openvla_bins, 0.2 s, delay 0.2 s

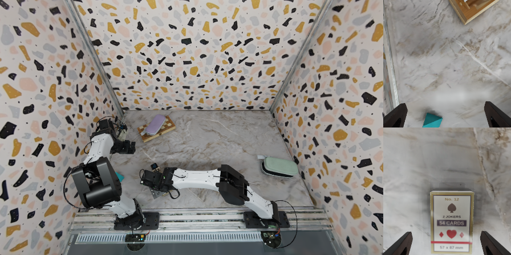R -149 306 822, -22 39 89, 84 -40 38, 81. L -363 124 870, 1 35 94, 100 2 -2, 94. Camera 870, 1 -64 -77

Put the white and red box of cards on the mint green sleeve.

128 128 128 128 128 128 219 128 128 128 128 128 128 255
